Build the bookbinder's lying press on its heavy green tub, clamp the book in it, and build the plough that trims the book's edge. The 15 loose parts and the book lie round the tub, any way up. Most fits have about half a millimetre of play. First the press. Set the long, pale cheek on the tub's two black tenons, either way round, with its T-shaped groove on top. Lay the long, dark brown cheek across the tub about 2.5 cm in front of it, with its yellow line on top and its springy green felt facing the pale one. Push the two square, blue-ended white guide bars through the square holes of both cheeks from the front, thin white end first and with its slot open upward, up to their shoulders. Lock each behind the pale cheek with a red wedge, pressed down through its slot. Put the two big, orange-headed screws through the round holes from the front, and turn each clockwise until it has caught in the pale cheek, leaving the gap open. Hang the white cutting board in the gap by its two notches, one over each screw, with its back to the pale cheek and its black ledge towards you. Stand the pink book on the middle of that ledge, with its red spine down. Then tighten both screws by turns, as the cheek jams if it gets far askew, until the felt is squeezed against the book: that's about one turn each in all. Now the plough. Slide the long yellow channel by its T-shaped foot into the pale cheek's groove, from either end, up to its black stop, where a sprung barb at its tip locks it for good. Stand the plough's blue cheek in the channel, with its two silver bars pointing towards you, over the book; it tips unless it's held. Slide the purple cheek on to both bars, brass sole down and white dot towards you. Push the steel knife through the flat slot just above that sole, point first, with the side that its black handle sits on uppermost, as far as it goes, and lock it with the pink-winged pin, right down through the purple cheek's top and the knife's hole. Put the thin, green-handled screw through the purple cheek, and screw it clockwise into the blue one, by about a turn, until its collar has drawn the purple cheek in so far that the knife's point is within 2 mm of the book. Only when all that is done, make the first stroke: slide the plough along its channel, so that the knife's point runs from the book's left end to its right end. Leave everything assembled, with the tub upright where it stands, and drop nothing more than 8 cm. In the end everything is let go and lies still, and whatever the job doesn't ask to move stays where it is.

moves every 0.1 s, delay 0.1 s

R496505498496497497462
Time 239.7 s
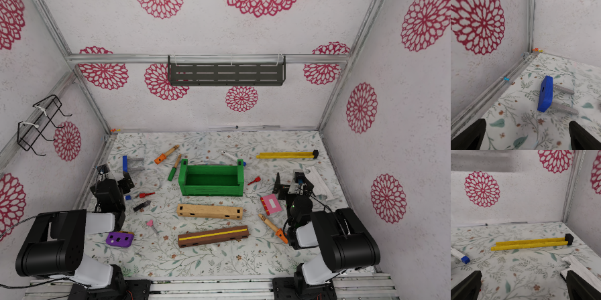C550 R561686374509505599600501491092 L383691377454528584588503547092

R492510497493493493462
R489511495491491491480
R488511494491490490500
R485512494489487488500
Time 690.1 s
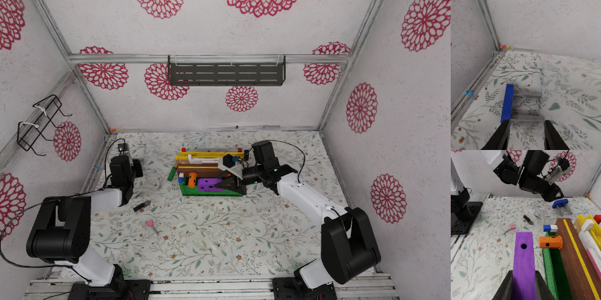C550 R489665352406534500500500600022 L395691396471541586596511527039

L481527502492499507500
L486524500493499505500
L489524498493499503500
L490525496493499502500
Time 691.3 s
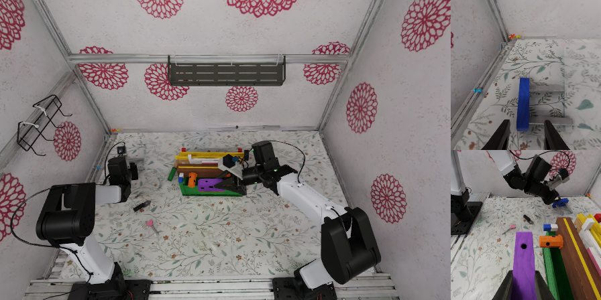C550 R489665352406534501501501600022 L387700398465546582594521528039

L495516494495499501500
L495516494495499501500
L495516494495499501500
L496515494496499500500
L498511495497499500500
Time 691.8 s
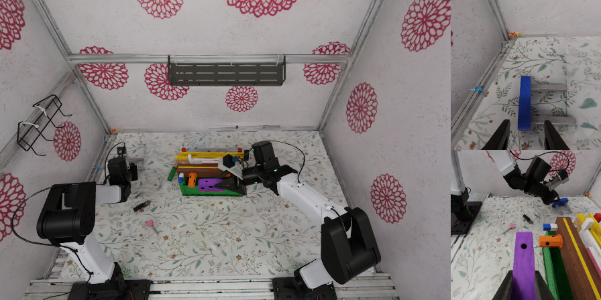C550 R489665352406535501501501600022 L386702398465547581594522528039

L499507496
L500505496
L500505496
L500505496
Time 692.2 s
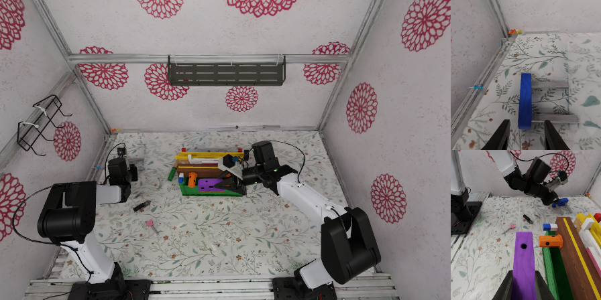C550 R489665352406535501501501600022 L386703397465548580593523528039

L500503498
hold
hold
hold
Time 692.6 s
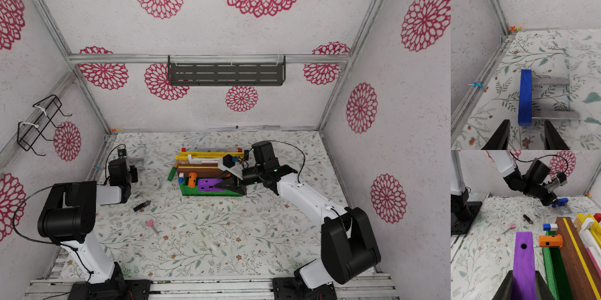C550 R489665352406535501501501600022 L386704397465549580593523528039

hold
L495505511500500500511
L491509520500500500511
L490507521501500500507
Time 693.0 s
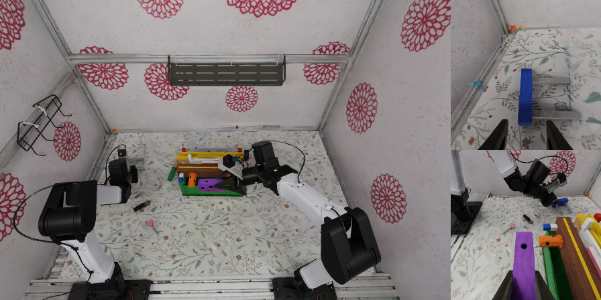C550 R489665352406535501501501600022 L385706397464550579593523528046

L490501523
L493496522504501500500
L495495522504502500500
L496497519503502500500
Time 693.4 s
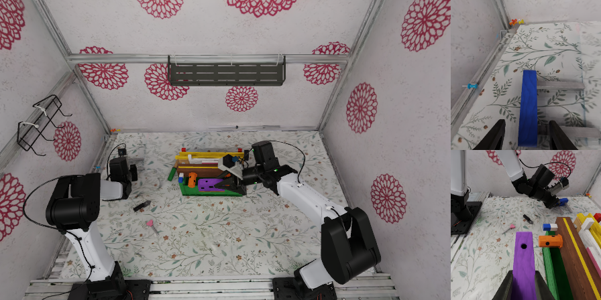C550 R489665352406535501501501600022 L382710402462551578593524529049

L497497516502502500500
L497497516502502500500
L499496514503502500500
L498496513502502500500
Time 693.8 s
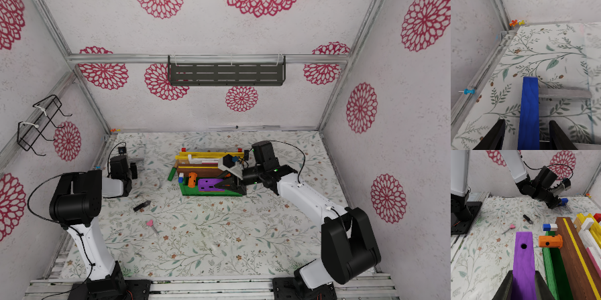C550 R489665352406534501501500600022 L380712405462550577592524530049

L498497513502502499500
L498497512
L499497511
L499497510
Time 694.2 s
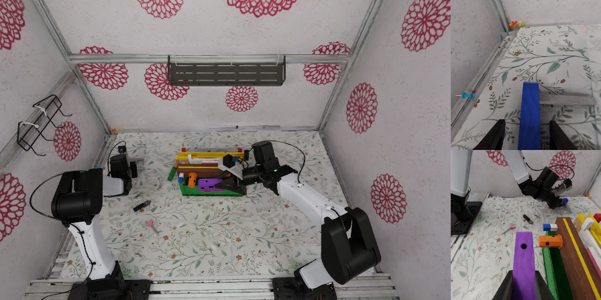C550 R489665352406534501501500600022 L379712407461550578592524530049

L500497509
L500497507
L501497506
L501497506
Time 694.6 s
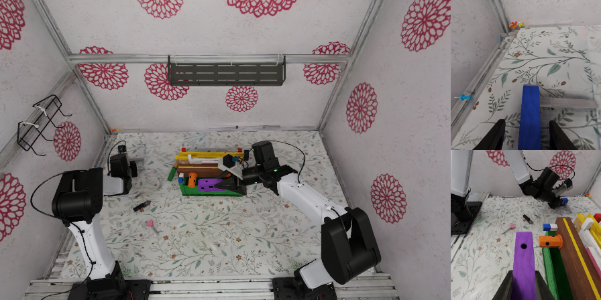C550 R489665352406534501501500600022 L379712408462550578592524530049

L501497506
L501497506
L501497505
L501498503
hold
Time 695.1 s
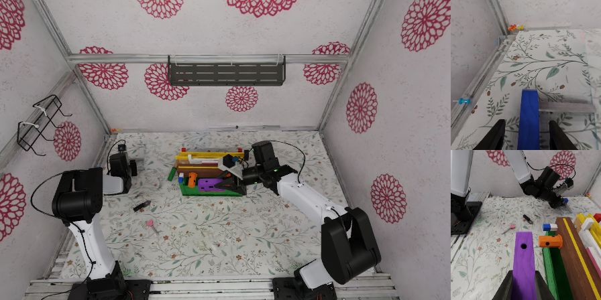C550 R489665352406534501501500600022 L379711409463549579593523529049

hold
hold
hold
L499501499500500500460
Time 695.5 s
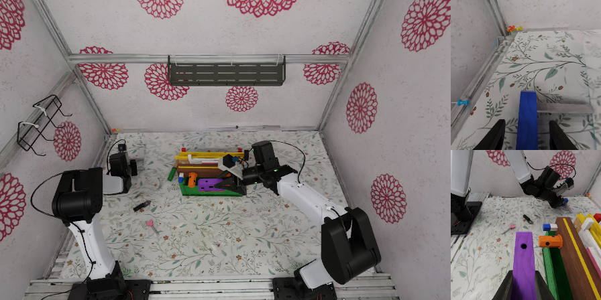C550 R489665352406534501501500600022 L379711410464549579593523529049

L499500499500500500460
L499500500500500500469
L500500500500500500482
L500500500500500500482
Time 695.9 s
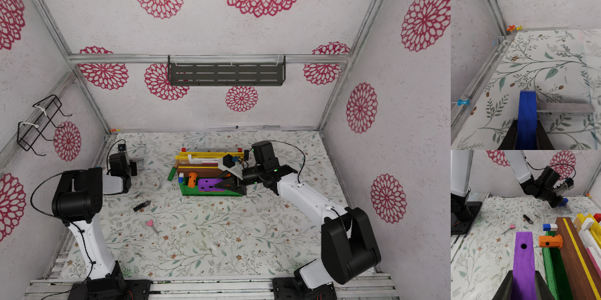C550 R489665352406534501501500600022 L379711409464549579593523528018

L500500500500500500482
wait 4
L502489498499500500490
L503479497497501500490
L512465503496505500490
L521452509496509500490
L531437519498515500490
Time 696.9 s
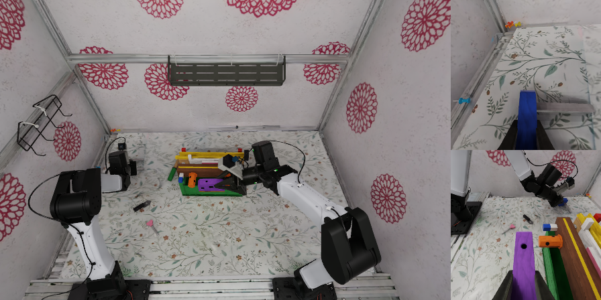C550 R489665352406534501501500600022 L380710409465554577594524526018

L539428526499519499490
L548428525498523499490
L552433520496525498490
L556445512492527497490
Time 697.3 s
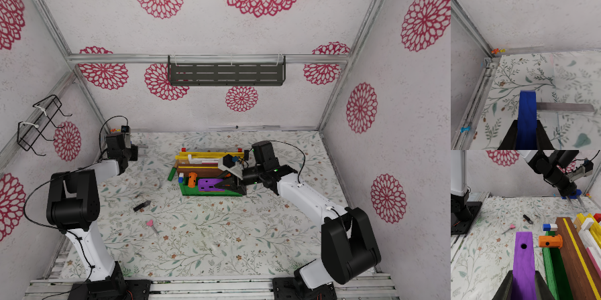C550 R489665352406534501501500600022 L389692419479555580597524509018

L558453506490527497490
L559455499491528497490
L561458493491528496490
L561465486491529496490
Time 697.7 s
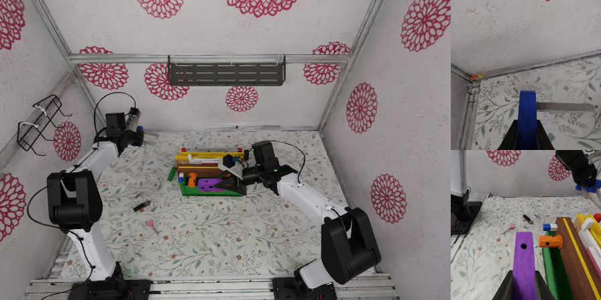C550 R489665352406534501501500600022 L404675424500560580596521484018

L561468482491529495490
L558476479492528495490
L555483478492526495490
L546489479493522495490
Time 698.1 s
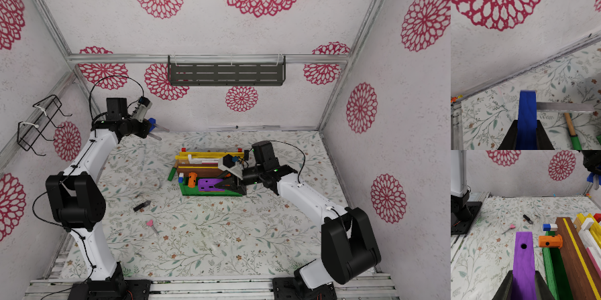C550 R489665352406534501501500600022 L420663422523564574590516459018

L545489478494521495490
L546486477496522494490
L541486480497520494490
L544485479498521493490
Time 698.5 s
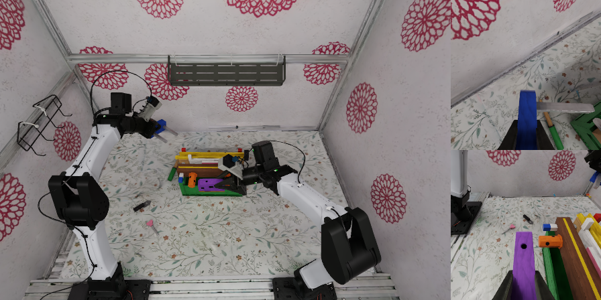C550 R489665352406534501501500600022 L431660417538566564581510442018

L547486477498523493490
L540489479499519493490
L544490477499521492490
L546491475499523491490
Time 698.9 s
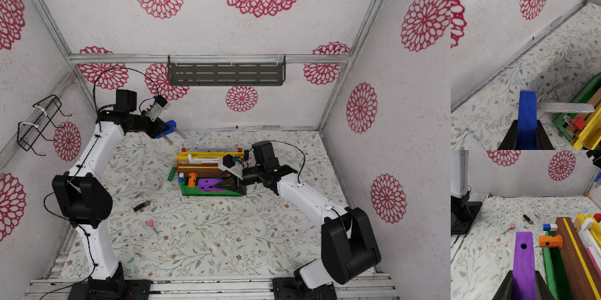C550 R489665352406534501501500600022 L441657413552565555570505428018

L538491479500519492490
L541492477500521491490
L543492474500523490490
L536493478500519491490
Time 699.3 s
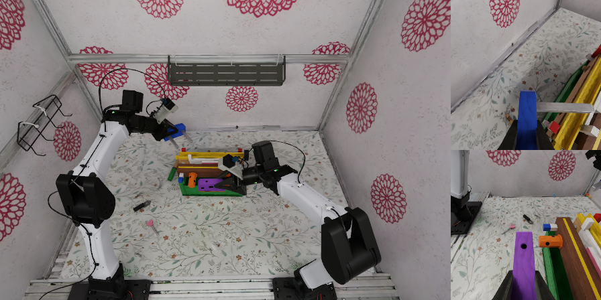C550 R489665352406534501501500600022 L451657408564562545557500418018

L539492474499521490490
L541490470499522488490
L533489474499519490490
L536492472499520490490
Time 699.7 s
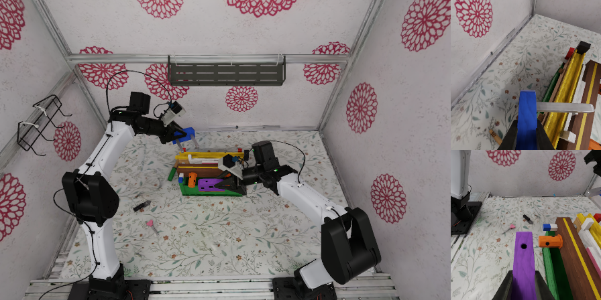C550 R489665352406534501501500600022 L460657403575558532542496409018

L537494470499522490490
L530494474499518491490
L530500476500518493490
L526503478501517495490
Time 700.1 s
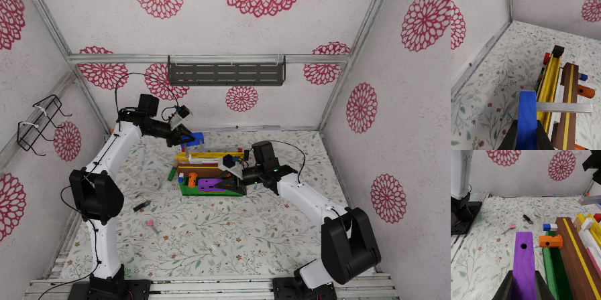C550 R489665352406534501501500600022 L468658397582554519527493404018

L526505480502517496490
L521502482501514497490
L518500483501513497490
L516498484501511496490
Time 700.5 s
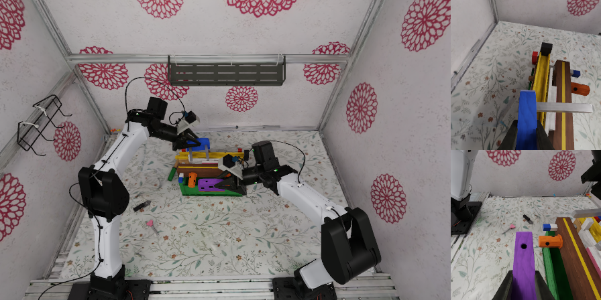C550 R489665352406534501501500600022 L474662395584554510515495401018

L516498484501511496490
L516499483500510496490
L515499484499510496490
L514498488500509496490
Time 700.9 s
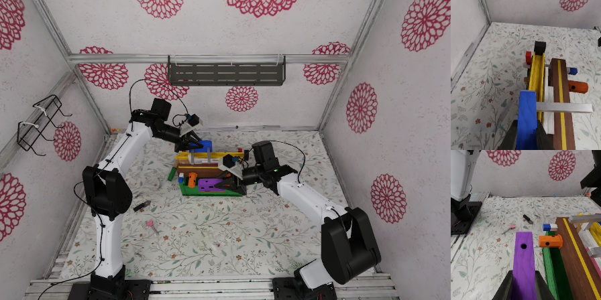C550 R489665352406534501501500600022 L476663393584554506508498400018

L513498492501508495490
L512498493502508495490
L511496492500507495490
L510493491500506495490
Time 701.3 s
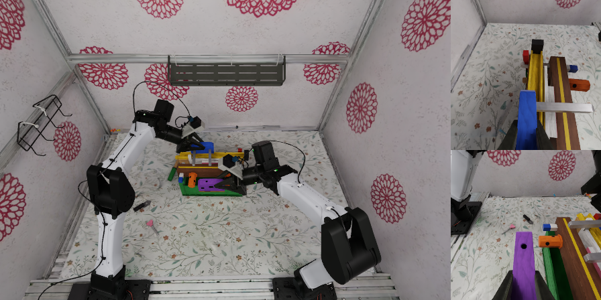C550 R489665352406534501501500600022 L478665394584554504504501400018

L509491489499505495490
L509491488498504495490
L509491488498504495490
L507492489498503496490
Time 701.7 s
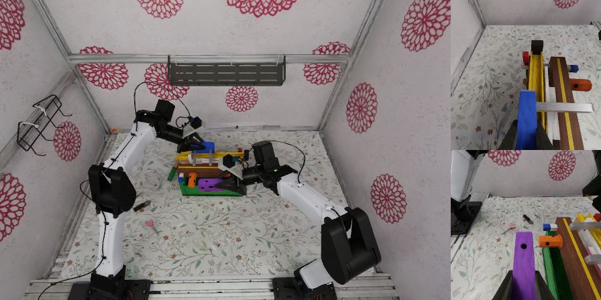C550 R489665352406534501501500600022 L479665394585552502502502400018

L504494492498502497490
L501495495
L499495497
L499496498
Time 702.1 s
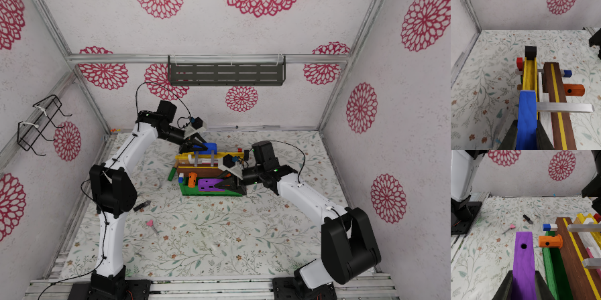C550 R489665352406534501501500600022 L480665392587550499499500400018

L498496499
L498495499
L499494500
L499494500
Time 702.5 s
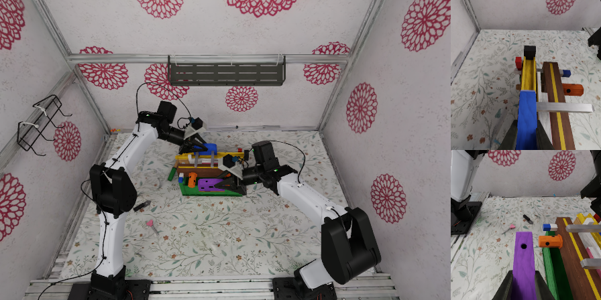C550 R489665352406534501501500600022 L480665391587550499499499400018

L499496500
L499497501
hold
hold
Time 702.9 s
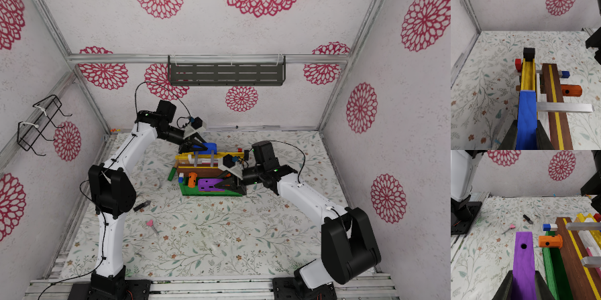C550 R489665352406534501501500600022 L480664391587549499499500400018

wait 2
L499503502501500502490
L499505503501499504490
L499506503502499503490
L498509504503499503490
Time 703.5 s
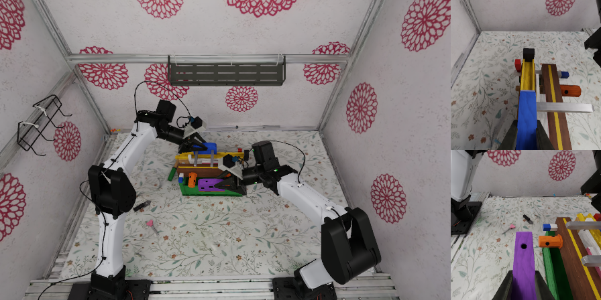C550 R489665352406534501501500600022 L480663391587550499499500400018

L498509503503499503490
L498507502503499502490
L500506502502500501490
L501506502500501500490
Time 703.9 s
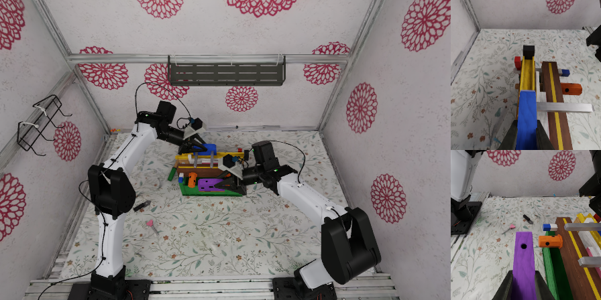C550 R489665352406534501501500600022 L480665391586550499499500400018

L501506502
L501506502
L501507502
L501507502
L501508502
L501508503
L501508502
L501508502
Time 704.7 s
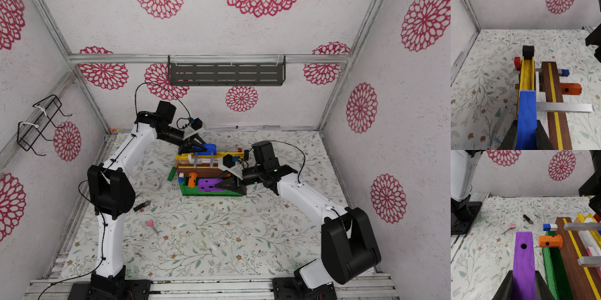C550 R489665352406534501501500600022 L480664390586550499499500400018

L501509502
L501509502
L501507502
L501505501
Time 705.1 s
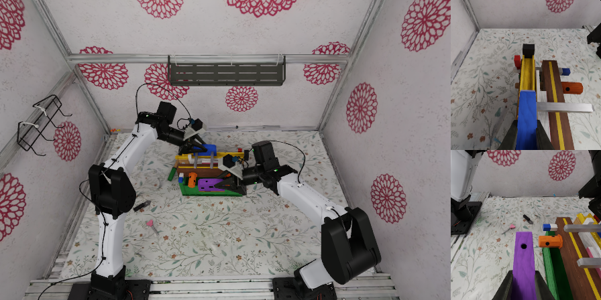C550 R489665352406534501501500600022 L480666391586550499499500400018

L501503501
L500503500
L500504500
L500506499
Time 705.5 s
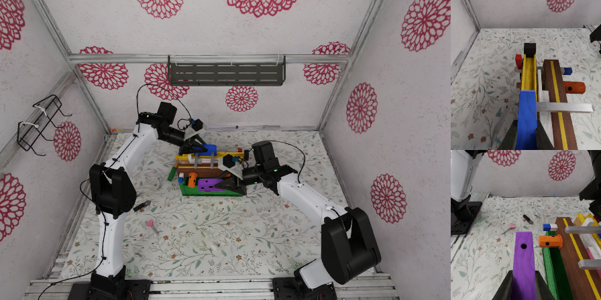C550 R489665352406534501501500600022 L480666391586550499499500400018

L500506499
L500507499
L499508500
L499506500
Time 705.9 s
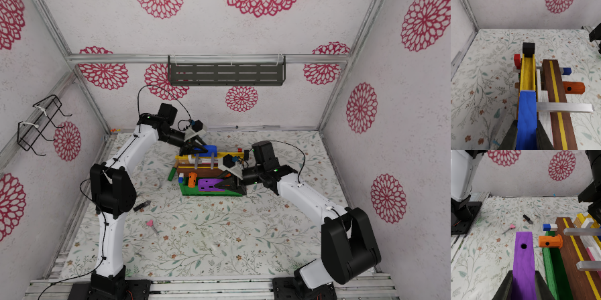C550 R489665352406534501501500600022 L481668391587549498498499400018

L499505500
L499504500
L499502500
hold
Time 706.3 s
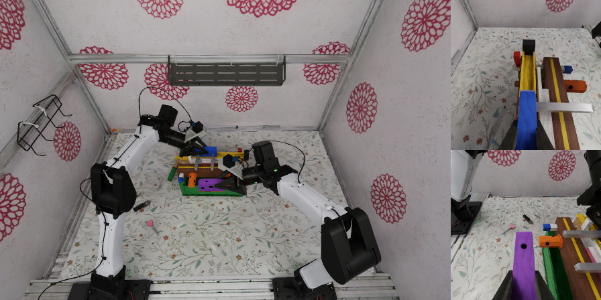C550 R489665352406534501501500600022 L481669391587549498498499400018

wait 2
R490500510500501500490
R482500518500502499490
R482501520
R481503522
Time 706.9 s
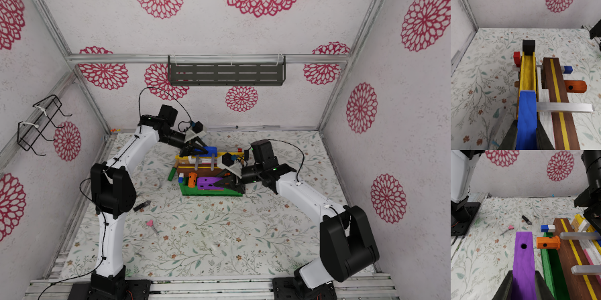C550 R487665354406534502502500600022 L481669391587549498498499400018

R482505521
R485503517
R486503517
R488503516
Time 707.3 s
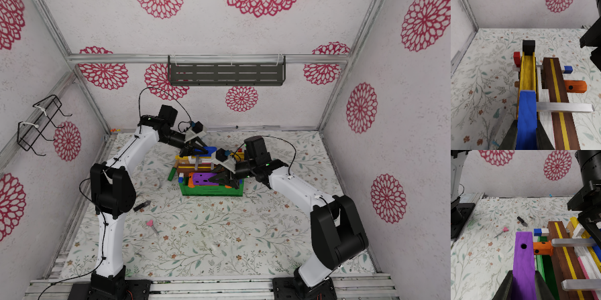C550 R483666359406535502503501600022 L481669391587549498498500400018

R489502515500501500490
R492504515
R495504513499500499490
R496504514
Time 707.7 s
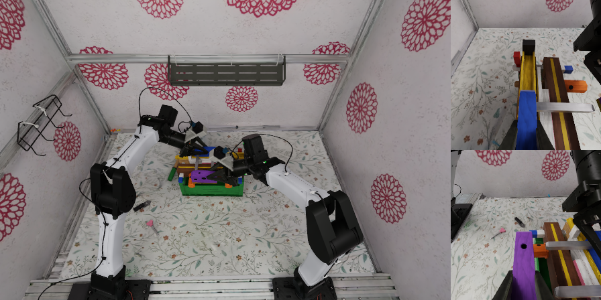C550 R482667362406535502503501600022 L481669391587549498498500400018

R497503512
R497505508498499499490
R498505507
R498504508
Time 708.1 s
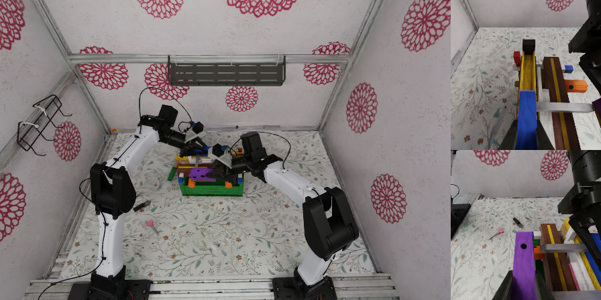C550 R481667364406535502503501600022 L481669391587550498498500400018

R498504508
R498503506
R498503504
R498503503
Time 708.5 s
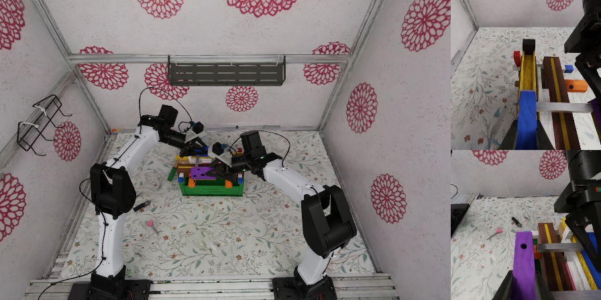C550 R481667366407536502503502600022 L481669391587550498498500400018

R498503503
R498503503
R498503502
R499502501
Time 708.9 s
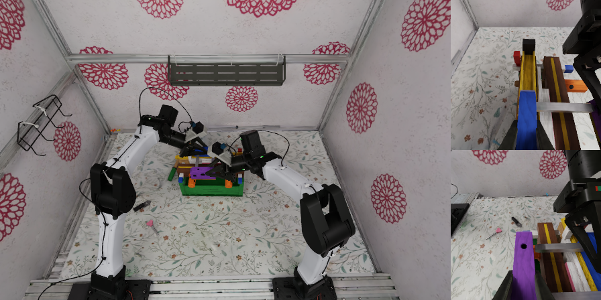C550 R480668366407536502503502600022 L481669391587550498498500400018

hold
hold
hold
hold
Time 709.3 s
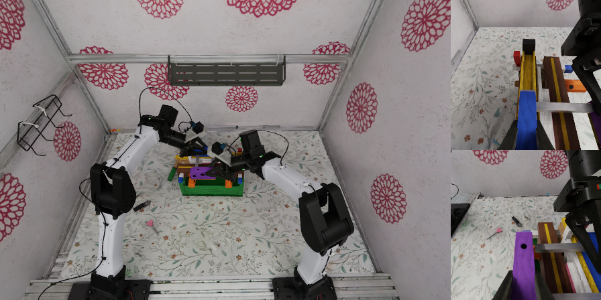C550 R480668366407536501502503600022 L481669391587550498498500400018

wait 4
R500500501
R501501501
hold
R501501501501499500490
hold
hold
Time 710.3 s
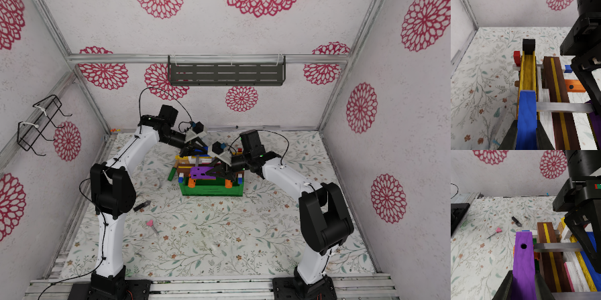C550 R480668367407536501502502600022 L481669391587550498498500400018

hold
hold
hold
R500500501501500500490
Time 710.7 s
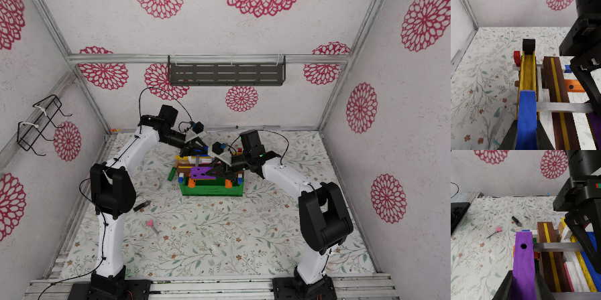C550 R480668367407536500501502600022 L481669391587550498498500400018

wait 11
R501500501
hold
R500500501
R500500501501500500490
hold
R500500501
hold
R500500502
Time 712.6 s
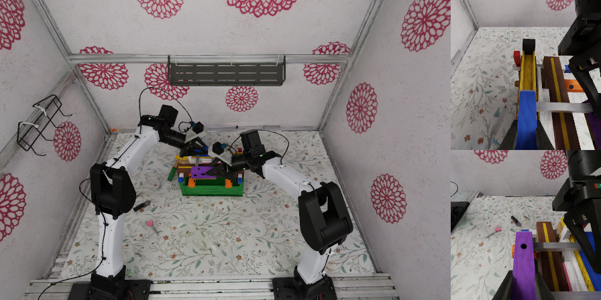C550 R481668367407536501501501600022 L481669391587550498498500400018

hold
hold
hold
R501500501
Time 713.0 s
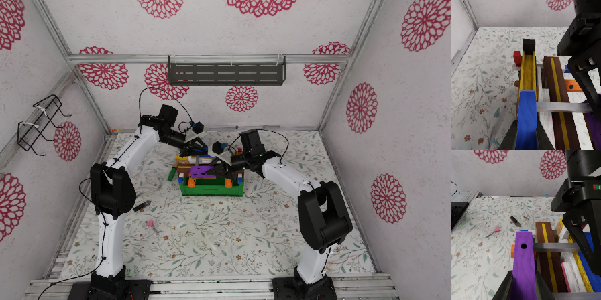C550 R481668368407536501501500600022 L481669391587550498498500400018

hold
R500500501
R500501501
hold
hold
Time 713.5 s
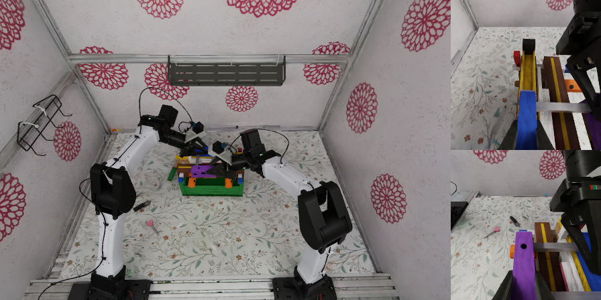C550 R481668368407536501501500600022 L481669391587550498498500400018

R500500501
R499500501
R500500502
R500500503
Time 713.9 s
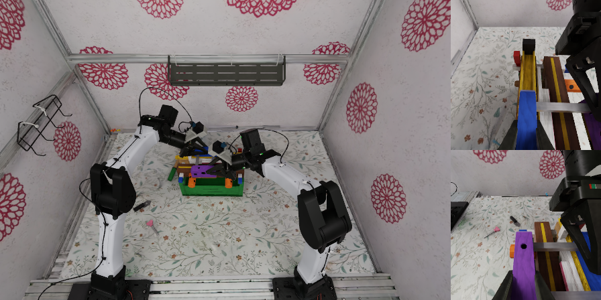C550 R481668368407536501501501600022 L481669391587550498498500400018

R500500504
R500500505
R499500505
R499500505
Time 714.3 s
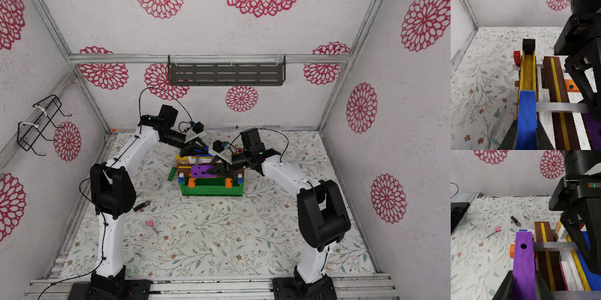C550 R481668369407536500501503600022 L481669391587550498498500400018

R499500505
R500500500500500500490
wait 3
R499500499505502499490
R499500497509503498490
R500500499509504498490
